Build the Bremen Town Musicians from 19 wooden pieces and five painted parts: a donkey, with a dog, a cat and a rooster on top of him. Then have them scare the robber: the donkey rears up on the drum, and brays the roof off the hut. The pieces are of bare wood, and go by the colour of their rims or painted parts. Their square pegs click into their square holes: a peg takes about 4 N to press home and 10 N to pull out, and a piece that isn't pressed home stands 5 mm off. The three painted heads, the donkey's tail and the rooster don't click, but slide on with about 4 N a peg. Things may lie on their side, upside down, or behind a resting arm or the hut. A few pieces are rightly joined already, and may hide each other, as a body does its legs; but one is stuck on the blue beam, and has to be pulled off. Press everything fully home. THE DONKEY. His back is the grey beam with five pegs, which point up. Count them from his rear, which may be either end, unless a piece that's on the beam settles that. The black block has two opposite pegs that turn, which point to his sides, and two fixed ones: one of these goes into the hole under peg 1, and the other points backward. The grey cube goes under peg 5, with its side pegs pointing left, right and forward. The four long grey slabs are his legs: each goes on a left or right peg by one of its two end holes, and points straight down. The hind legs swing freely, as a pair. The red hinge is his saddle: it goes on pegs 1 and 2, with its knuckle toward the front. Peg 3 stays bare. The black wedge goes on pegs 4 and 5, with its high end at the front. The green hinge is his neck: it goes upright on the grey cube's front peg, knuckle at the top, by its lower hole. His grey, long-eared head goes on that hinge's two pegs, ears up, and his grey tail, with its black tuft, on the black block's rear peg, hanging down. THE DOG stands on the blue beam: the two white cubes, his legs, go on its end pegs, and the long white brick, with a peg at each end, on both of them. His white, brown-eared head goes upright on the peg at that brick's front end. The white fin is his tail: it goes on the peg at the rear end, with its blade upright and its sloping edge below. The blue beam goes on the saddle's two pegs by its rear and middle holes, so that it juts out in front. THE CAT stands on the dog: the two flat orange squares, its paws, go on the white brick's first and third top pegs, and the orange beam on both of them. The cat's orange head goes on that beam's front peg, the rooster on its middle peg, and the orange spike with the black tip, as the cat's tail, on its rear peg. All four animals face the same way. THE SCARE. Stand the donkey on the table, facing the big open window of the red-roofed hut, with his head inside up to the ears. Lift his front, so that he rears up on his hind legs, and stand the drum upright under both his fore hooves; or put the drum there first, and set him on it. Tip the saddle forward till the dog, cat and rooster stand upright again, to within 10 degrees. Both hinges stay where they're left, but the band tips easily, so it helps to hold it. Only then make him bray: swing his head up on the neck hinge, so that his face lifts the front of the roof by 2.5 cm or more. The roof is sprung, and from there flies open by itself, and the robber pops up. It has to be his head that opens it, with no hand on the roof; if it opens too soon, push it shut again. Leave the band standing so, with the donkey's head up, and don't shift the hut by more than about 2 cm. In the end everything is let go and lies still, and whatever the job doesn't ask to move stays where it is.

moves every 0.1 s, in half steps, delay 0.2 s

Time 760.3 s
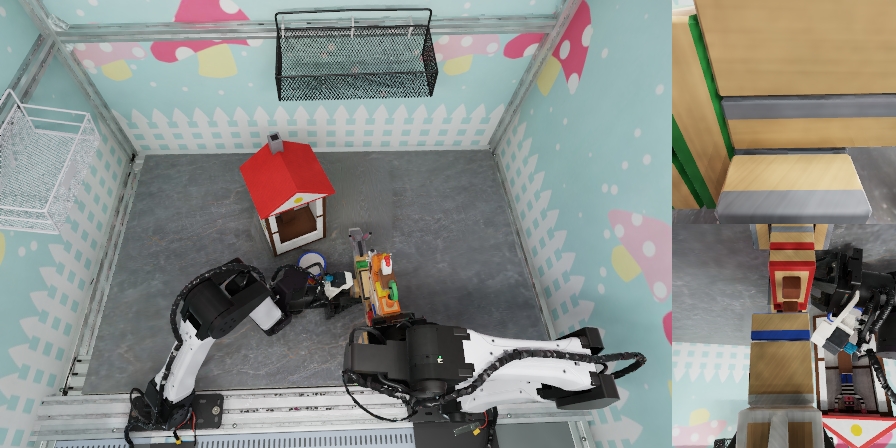C559 R527687313492574567401504484031 L522738345597518514515499401030

R493494505507502508490 L498508498
R493494505507502508490 L498508498
R494492507507502506490 L498508498
R496492507507502504490 L498508498
R498492508505502503490 L498508498
R499494506 L498508498
R499494506 L498508498
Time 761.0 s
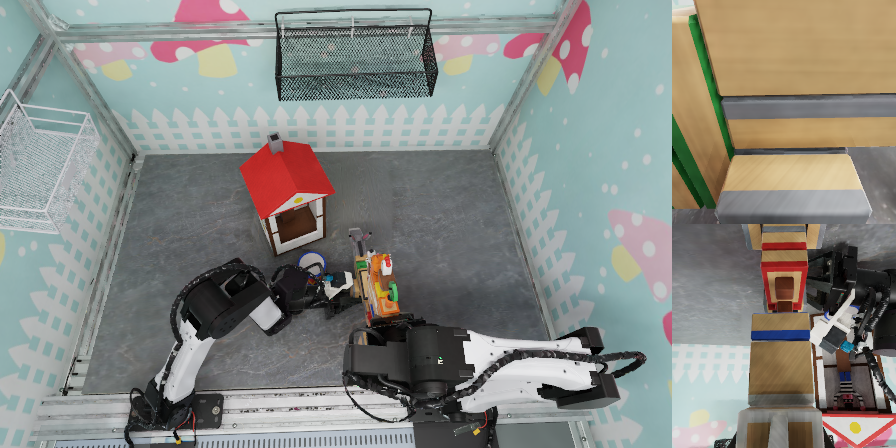C559 R526687313490573567401501485031 L522738345597518514515499401030

R501494506 L498508498
R501494506 L498508498
R501494506 L498508498
R501494506 L498508498
R501494506 L498508498
R501494506 L498508498
R499496504 L498506498
R499496504 L498508498
L498508498
